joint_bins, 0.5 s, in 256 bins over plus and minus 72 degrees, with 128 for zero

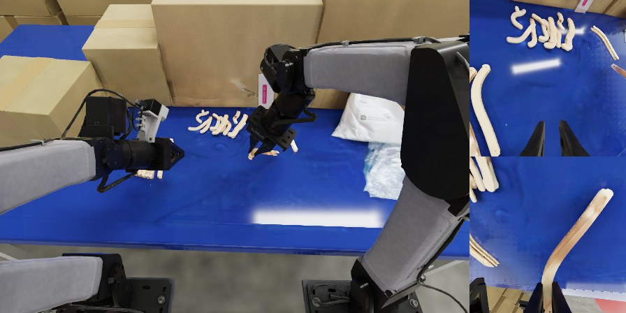R joints 22 102 73 -52 -20 54, 303 -36 88, 0 39 -92, -50 -80 -33, 10. L joints 0 71 29 -7 31 -1, 295 147 81, 54 -51 -67, -31 -86 41, 17. Camera -75 3 562, 60 1 -80, 1 -100 -1

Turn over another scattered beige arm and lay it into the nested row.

115 131 133 117 96 132 0 126 137 113 177 155 125 48
